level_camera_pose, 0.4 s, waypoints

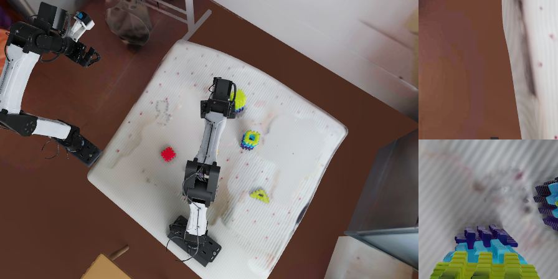R 31 1106 478, 0 92 39, 100 0 0, 81. L -420 919 616, 29 88 39, 80 0 -60, 94. Camera 1234, 0 95 31, 100 0 0
R508776369500592539600500500081 L395730404529588539580500440094

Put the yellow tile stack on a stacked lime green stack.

R507760368500591542600500500082 L395730404529587539580500440095
